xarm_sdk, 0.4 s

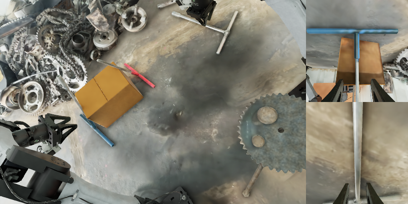R 428 -250 36, -6 -2 -100, 24 -97 0, 29. L 413 377 127, 14 -64 -76, 97 23 -1, 46. Camera -83 84 703, 51 3 -86, -55 -75 -35
right.set_servo_cartesian([427.9, -249.9, 35.9, 179.9, 3.3, 14.1])
right.set_gripper_position(264)
left.set_servo_cartesian([413.3, 377.2, 126.9, -179.5, 40.9, 103.5])
left.set_gripper_position(425)

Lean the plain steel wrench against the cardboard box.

right.set_servo_cartesian([424.4, -250.4, 15.4, 179.9, 4.6, 14.1])
right.set_gripper_position(256)
left.set_servo_cartesian([413.4, 377.2, 126.7, -179.5, 40.9, 103.5])
left.set_gripper_position(428)
